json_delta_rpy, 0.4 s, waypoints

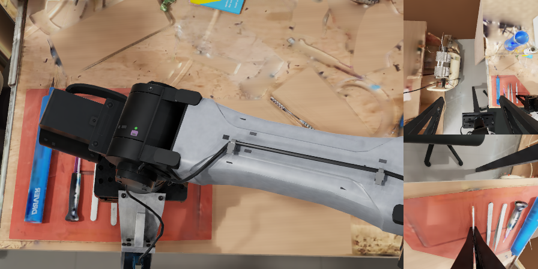R 148 136 16, 0 22 -98, 2 98 22, 4. L 273 442 306, 48 0 -88, -1 -100 0, 95. Camera 0 8 702, 30 7 -95, 2 -100 -7

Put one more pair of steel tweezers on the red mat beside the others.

{"right": {"position": {"x": -1.0, "y": -0.6, "z": -1.1}, "rotation": {"roll": 0.2, "pitch": 0.0, "yaw": 0.2}, "grip": 0.22}, "left": {"position": {"x": -0.1, "y": 0.0, "z": 0.1}}}
